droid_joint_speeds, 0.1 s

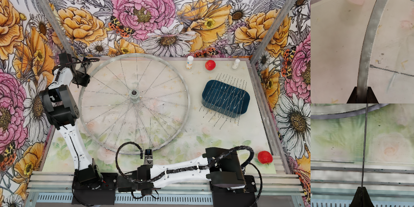R joints 94 114 82 -58 15 93, 17 65 56, 26 1 -96, 3 -100 0, 2. L joints 18 130 106 -41 15 36, 523 432 69, 47 -13 -88, -35 -94 -5, 13. Camera -124 29 928, 51 1 -86, 2 -100 -1

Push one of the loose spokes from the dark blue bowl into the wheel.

[-0.02, -0.03, -0.05, 0.05, -0.04, -0.04, 1.00, 0.00, 0.00, 0.00, 0.00, 0.00, 0.00, 0.91]
